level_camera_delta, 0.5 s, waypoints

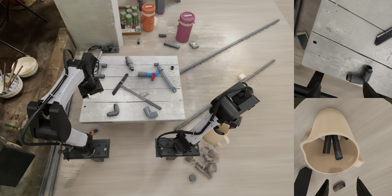R 465 919 316, 7 97 -21, 84 -17 -52, 40. L -259 763 427, -4 100 8, 89 0 46, 58. Camera 1177, 1 88 47, 100 -2 0

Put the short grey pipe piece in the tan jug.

R467458457524500500501 L500500500500500500501
